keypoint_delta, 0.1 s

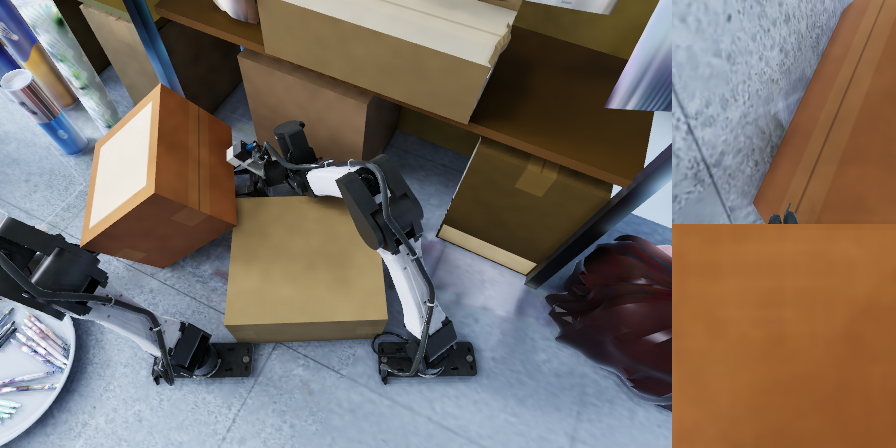R -234 776 534, -96 24 -12, -13 -2 99, 65. L -503 792 376, 41 63 66, 39 -77 50, 0. Camera 890, 1 87 49, 100 -1 0

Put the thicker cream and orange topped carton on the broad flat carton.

R500500500 L474514513505487506513488504
